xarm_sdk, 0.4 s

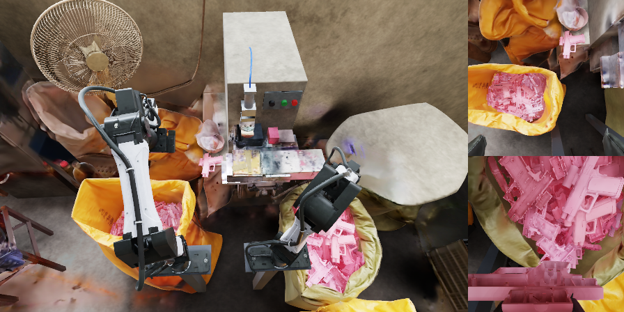R 166 -369 -27, -7 -7 -100, -30 -95 9, 45. L 279 212 275, 49 1 -87, -2 -100 -3, 92. Camera -176 1 888, 55 -3 -84, -5 -100 1
right.set_servo_cartesian([166.1, -369.3, -27.0, 174.9, 2.6, -17.8])
right.set_gripper_position(414)
left.set_servo_cartesian([279.1, 211.7, 274.7, -178.3, -29.2, -2.2])
left.set_gripper_position(850)

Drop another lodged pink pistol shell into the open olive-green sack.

right.set_servo_cartesian([181.0, -430.5, -61.8, 176.1, 7.0, -18.1])
right.set_gripper_position(0)
left.set_servo_cartesian([279.1, 211.5, 274.9, -178.3, -29.3, -2.2])
